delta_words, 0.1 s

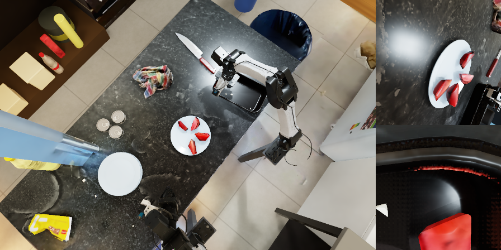R 191 1118 480, 1 100 -1, -81 1 59, 43. L -77 980 -47, -6 65 76, -7 -76 64, 19. Camera 1143, 0 97 23, 100 0 0

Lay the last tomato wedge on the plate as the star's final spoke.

R left 1 down 2 near 1 tipaway 0 open 1 L right 0 tipaway 0 open 1
